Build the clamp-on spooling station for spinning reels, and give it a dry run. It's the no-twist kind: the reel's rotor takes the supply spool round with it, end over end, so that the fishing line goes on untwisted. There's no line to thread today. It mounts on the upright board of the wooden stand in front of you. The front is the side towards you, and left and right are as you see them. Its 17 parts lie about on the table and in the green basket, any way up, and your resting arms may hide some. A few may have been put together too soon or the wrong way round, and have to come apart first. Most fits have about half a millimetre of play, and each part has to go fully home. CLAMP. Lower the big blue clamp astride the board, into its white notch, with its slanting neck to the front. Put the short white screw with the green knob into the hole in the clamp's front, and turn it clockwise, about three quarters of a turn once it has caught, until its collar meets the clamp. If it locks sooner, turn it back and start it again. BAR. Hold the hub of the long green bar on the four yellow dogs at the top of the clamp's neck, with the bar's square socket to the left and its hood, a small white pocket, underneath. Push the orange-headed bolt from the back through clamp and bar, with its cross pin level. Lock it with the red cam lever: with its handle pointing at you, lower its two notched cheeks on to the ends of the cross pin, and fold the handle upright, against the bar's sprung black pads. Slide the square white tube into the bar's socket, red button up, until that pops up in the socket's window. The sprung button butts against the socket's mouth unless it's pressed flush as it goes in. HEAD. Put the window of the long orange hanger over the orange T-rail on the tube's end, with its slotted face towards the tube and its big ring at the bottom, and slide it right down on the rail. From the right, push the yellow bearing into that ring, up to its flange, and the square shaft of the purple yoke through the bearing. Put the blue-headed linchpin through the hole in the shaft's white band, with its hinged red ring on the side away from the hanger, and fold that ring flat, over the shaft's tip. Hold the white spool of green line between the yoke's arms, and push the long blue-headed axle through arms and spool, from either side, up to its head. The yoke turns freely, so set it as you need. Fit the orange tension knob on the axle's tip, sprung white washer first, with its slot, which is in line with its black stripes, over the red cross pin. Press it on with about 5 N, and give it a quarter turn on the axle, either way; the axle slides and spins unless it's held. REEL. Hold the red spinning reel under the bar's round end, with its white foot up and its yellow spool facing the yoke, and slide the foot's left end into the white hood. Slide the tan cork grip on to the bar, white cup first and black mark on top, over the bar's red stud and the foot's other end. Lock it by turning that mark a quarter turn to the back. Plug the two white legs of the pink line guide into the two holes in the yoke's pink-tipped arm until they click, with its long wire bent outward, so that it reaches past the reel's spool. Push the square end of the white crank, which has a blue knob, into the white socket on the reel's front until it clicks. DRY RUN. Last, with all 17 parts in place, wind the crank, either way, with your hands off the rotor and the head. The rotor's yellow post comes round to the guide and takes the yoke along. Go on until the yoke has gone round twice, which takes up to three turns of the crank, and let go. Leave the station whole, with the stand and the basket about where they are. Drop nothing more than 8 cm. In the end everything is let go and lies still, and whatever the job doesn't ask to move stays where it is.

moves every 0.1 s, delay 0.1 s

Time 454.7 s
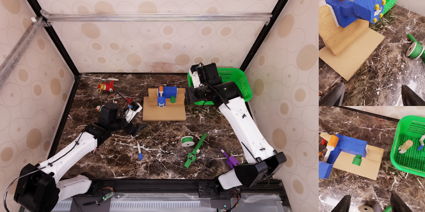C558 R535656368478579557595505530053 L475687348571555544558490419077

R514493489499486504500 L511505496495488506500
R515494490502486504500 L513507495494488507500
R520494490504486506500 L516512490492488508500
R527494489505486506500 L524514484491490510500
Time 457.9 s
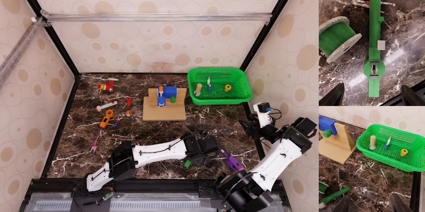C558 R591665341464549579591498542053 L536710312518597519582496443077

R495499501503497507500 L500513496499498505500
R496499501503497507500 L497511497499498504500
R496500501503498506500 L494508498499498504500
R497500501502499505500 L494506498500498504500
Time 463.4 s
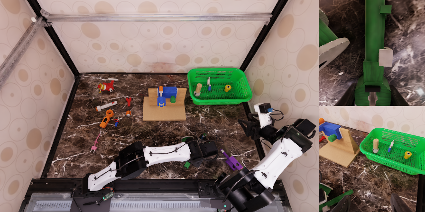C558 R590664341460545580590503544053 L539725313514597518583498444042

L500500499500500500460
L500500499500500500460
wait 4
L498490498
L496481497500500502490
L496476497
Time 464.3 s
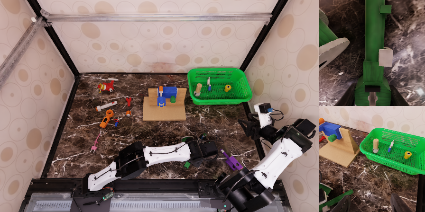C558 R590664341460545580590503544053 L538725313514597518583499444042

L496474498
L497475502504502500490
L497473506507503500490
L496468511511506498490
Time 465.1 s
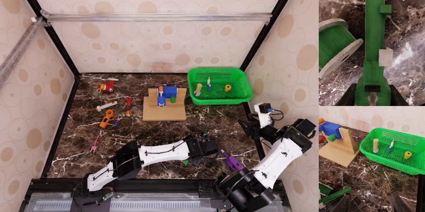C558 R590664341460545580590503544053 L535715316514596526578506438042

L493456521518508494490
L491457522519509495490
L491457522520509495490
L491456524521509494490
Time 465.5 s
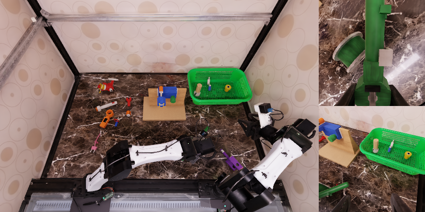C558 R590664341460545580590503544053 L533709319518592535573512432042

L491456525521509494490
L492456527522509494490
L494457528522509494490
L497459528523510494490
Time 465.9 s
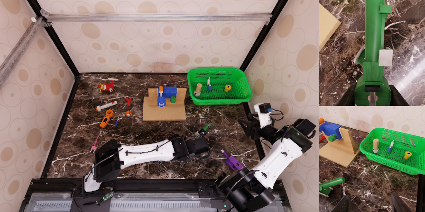C558 R590664341460545580590503544053 L529702323523586546565522427042

L499460528524510494490
L502462529525511494490
L505462530526511494490
L507462531527511495490
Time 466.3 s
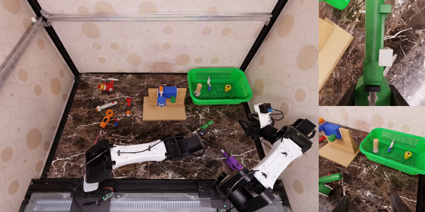C558 R590664341460545580590503544053 L527699329529577557555535424042

L508461532529511496490
L506460532530510497490
L503458532530510497490
L499454531531508497490
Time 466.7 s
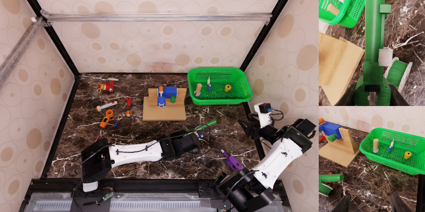C558 R590664341460545580590503544053 L528698335535565567543553427042

L497451530531507498490
L494449527531505498490
L492448526531504499490
L486448524531502499490
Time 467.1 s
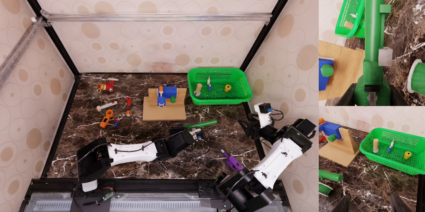C558 R590664341460545580590503544053 L526694343539549578529574439042

L483447523532500500490
L479446521531498500490
L476445519531497501490
L471444516530495501490
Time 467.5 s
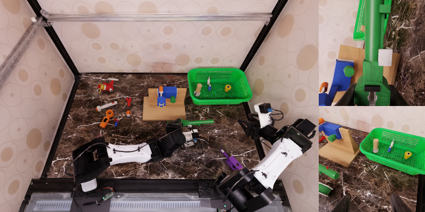C558 R590664341460545580590503544053 L521691347538535586518588456042

L467443514530494501490
L463445511529493502490
L461447509528492502490
L460453508524492503490
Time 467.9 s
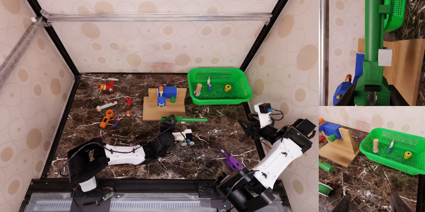C558 R590664341460545580590503544053 L512686350533518593507597479042

L464459507520492502490
L471463506515494499490
L478469508512496497490
L483474509509497495490
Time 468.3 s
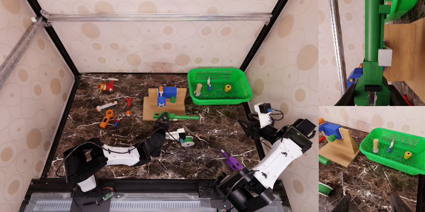C558 R590664341460545580590503544053 L503683353527508596495600493042

L486477509507498495490
L491478508506499494490
L494479508505500493490
L496480508505500492490
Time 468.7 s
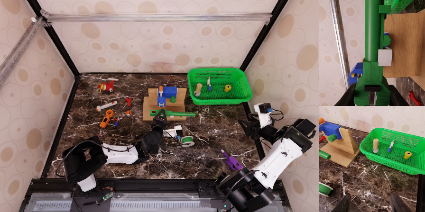C558 R590664341460545580590503544053 L500682356524505597492600497042

L497480509505500491490
L498479509505500491490
L500480507504501491490
L501480505504501492490
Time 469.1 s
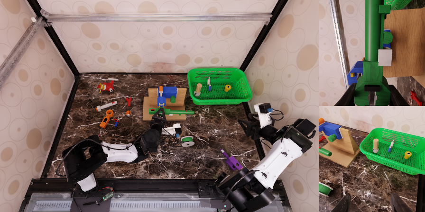C558 R590664341460545580590503544053 L498682358523505597492600497042

L502480503504501491490
L502480502504501492490
L501481502504501492490
L501481502504501492490
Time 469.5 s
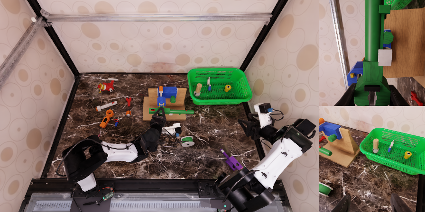C558 R590664341460545580590503544053 L498681359523504597493600497042

L501482502504500492490
L500484501503500493490
L500489501502500495490
L499494500501500497490
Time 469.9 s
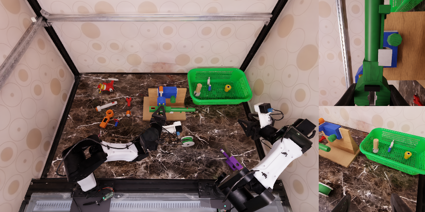C558 R590664341460545580590503544053 L499678359524501597498600500042

L499496500
L499498499
L499498499
L499498499
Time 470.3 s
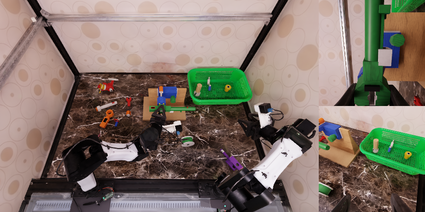C558 R590664341460545580590503544053 L499677359524500597499600501042

hold
hold
hold
hold
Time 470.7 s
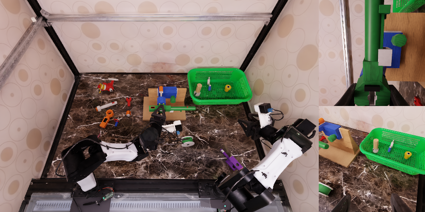C558 R590664341460545580590503544053 L499676359524499597500600501042

L500502500
L500502500
L500502500
L500502500
L500502500
L500502500
L500502500
L500502500
L500503501
L499503502
L500502504
L500502505500500500490
L500502506
L502502506
L502502505
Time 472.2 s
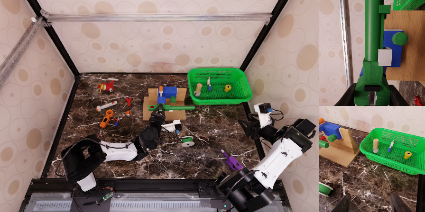C558 R590664341460545580590503544053 L498676360523499597500600501042

L502503505
L502503505
L502503505
L502502505
L502503505
L501503504
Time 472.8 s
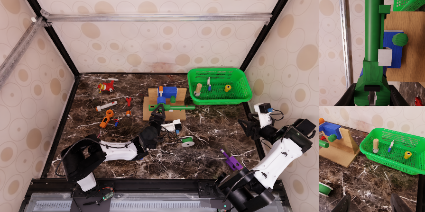C558 R590664341460545580590503544053 L498676361524499597501600501042

L501503502
L500502501
L500502501
L500500500
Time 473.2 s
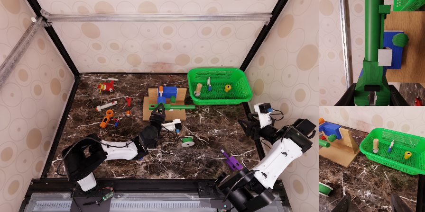C558 R590664341460545580590503544053 L498676361524499597501600501042

hold
hold
hold
L501498499500500499490
L501496498
L501497498
L501497498
L501497497
L501497498
L501499499
L500501500500501501490
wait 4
R495498506501499498460
R490497512501498496460
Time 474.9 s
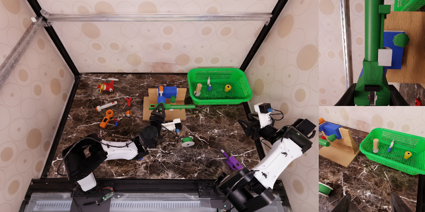C558 R590664341460545580590502544044 L498676361524499597501600501042

R485495515501497496465
R484495514501497496485
R485494516501498496500
R485494519501499496500
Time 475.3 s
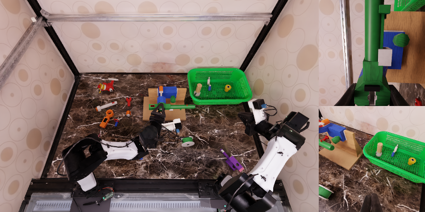C558 R584663345456545578587499550000 L499676361524499597501600501042

R479494522501497495500
R474495524501495495500
R473495523501495496500
R473493524502494496500
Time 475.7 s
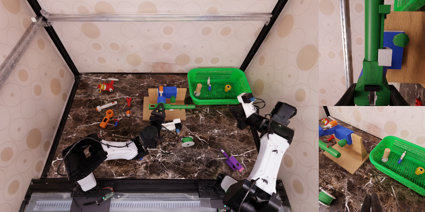C558 R574662351450546573581496558000 L499676361524499597501600501042

R473491525503494495500
R471488527504493495500
R481485522505496495500
R480485522505495495500
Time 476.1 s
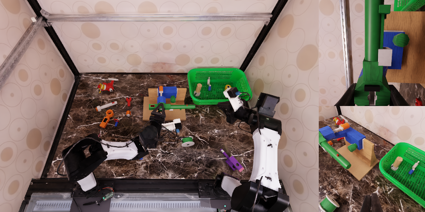C558 R562662357442547567574495568000 L499676361524499597501600501042

R476488523504494495500
R467491525503491495500
R478492519503495496500
R479492520503495496500
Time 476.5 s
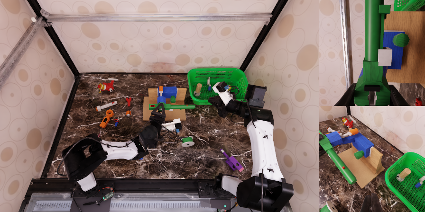C558 R552661362436548560565493576000 L499676361524499597501600501042

R476491521503494496500
R467490525503491496500
R463494524502489496500
R463496522501488495500
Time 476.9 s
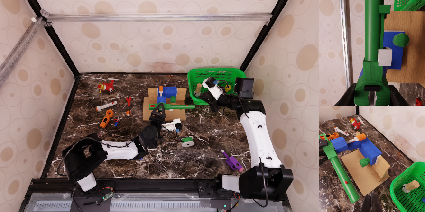C558 R542660367431550552556492582000 L499676361524499597501600501042

R466497519501488495500
R466496520502488495500
R466495521502489495500
R466493523503488496500
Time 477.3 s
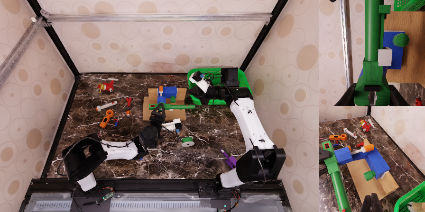C558 R530660374426552541544492590000 L499676361524499597501600501042

R465495524503488497500
R465498524503488498500
R463500522503487500500
R473499514502490501500
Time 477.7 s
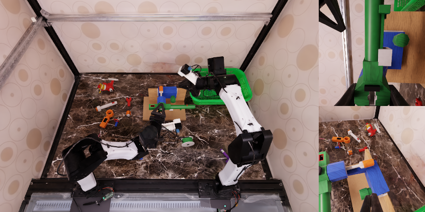C558 R517659384422553532531489595000 L499676361524499597501600501042

R474504513501491501500
R472508514501491502500
R470509517501490502500
R469518517499490502500
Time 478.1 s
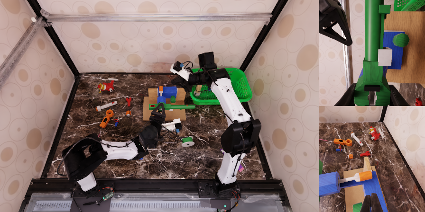C558 R510661388419553526524489597000 L499676361524499597501600501042

R472520518498490503500
R473520518499491503500
R475517518500491504500
R481511511500493503500
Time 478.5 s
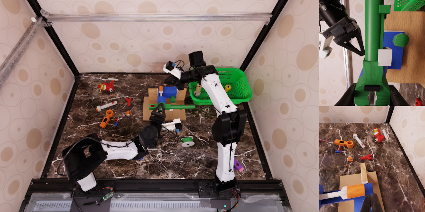C558 R502669395416551518516492598000 L499676361524499597501600501042

R483508508501494503500
R486507505502495502500
R485507506502495502500
R486508506502496502500
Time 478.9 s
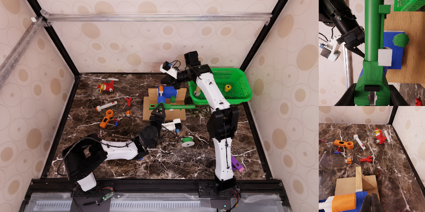C558 R498673398414550514512493599000 L499676361524499597501600501042

R491507502501497502500
R496506498500498501500
R498506496
R499505495500499500500
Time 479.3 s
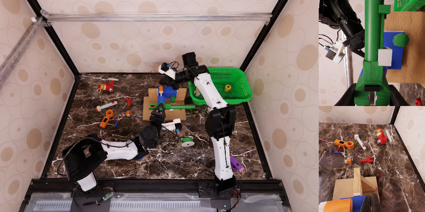C558 R496676399414550512510494599000 L499676361524499597501600501042

R500502494500500500500
R500493496
R500489496503500501500
R500489497503500501500
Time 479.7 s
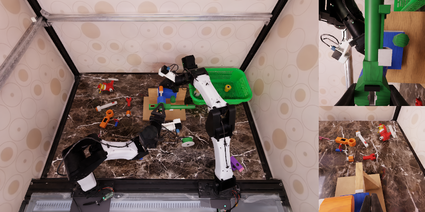C558 R496680398414550510510497599000 L499676361524499597501600501042

R500489497
R500489497
R500489497
R500489498
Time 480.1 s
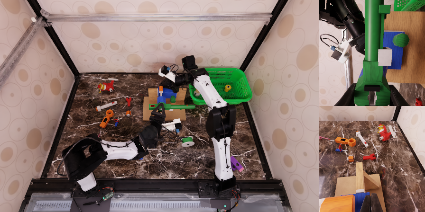C558 R497680398414550510510497599000 L499676361524499597501600501042

R500490499
R499493500
R499497500
hold
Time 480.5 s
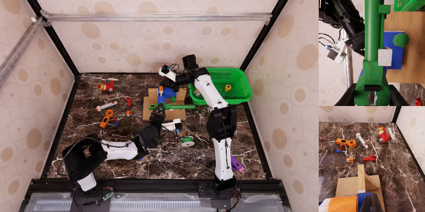C558 R497677397414550511510495599000 L499676361524499597501600501042

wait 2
R498500498
R498500495500499501500
R498500492
R499499492
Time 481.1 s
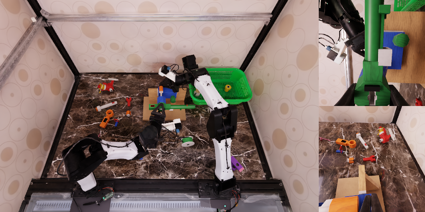C558 R496678396414550511510495599000 L499676361524499597501600501042

R499499492
R499499492
R499500491
R498501491498500500500
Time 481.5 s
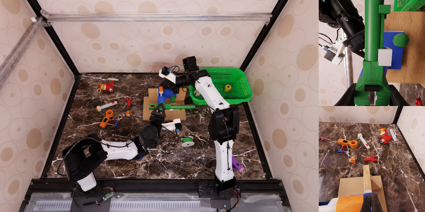C558 R497677394414549512510494599000 L499676361524499597501600501042

R498502490
R498504490
R498505489
R498505488498500499500
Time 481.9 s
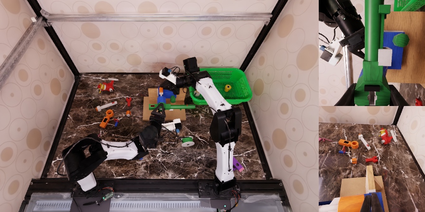C558 R497676392413548512510493599000 L499676361524499597501600501042

R498505487497500498500
R498506487497500498500
R498506488497500498500
R499508488497501498500
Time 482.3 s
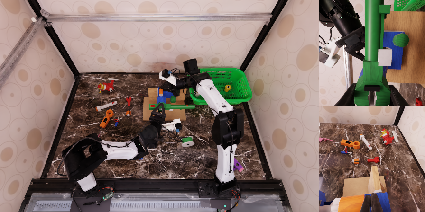C558 R497676389413548512510493599000 L499676361524499597501600501042

R499507488497501498500
R499507488498501498500
R498506491497500499500
R498508490496500498500
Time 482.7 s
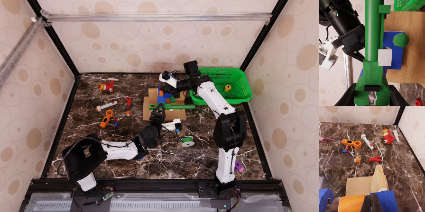C558 R497676387414549514511492599000 L499676361524499597501600501042

R498509490495500498500
R500509488495500498500
R499509489495499498500
R498509490494499498500
